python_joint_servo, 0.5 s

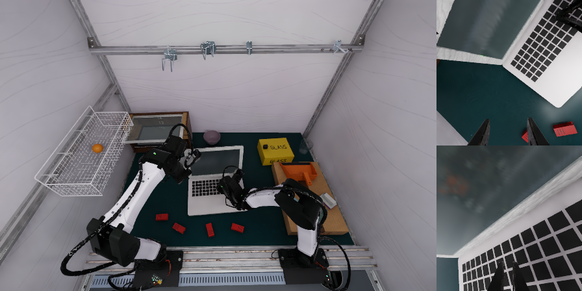R joints 51 111 54 16 21 75, 346 31 46, 73 33 -60, -23 -70 -67, 9. L joints -20 81 82 -69 -3 31, 299 205 219, 39 -9 -92, -75 -60 -26, 39. Camera -134 52 890, 66 0 -75, -1 -100 0
right.servo_j([0.892, 1.942, 0.951, 0.283, 0.374, 1.317])
right.gripper.move(0.009)
left.servo_j([-0.352, 1.413, 1.440, -1.205, -0.049, 0.548])
left.gripper.move(0.039)

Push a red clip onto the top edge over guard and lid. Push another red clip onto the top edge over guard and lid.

right.servo_j([0.983, 1.808, 0.990, 0.004, 0.336, 0.745])
right.gripper.move(0.018)
left.servo_j([-0.262, 1.313, 1.254, -1.222, -0.033, -0.049])
left.gripper.move(0.045)
